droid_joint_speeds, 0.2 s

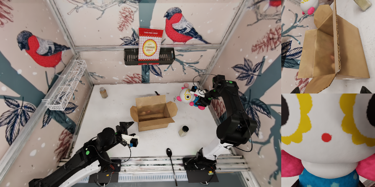R joints -15 97 98 -77 -20 -73, 357 -343 212, 29 27 -92, 85 -52 11, 59. L joints -54 24 33 -30 -3 59, 149 117 236, 59 -72 -36, -58 -8 -81, 74. Camera -118 70 874, 64 0 -77, -2 -100 -1

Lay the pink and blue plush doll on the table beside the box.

[0.03, 0.06, -0.47, 0.42, 0.07, 0.20, 0.44, -0.04, 0.02, 0.04, -0.01, -0.04, 0.00, 0.20]
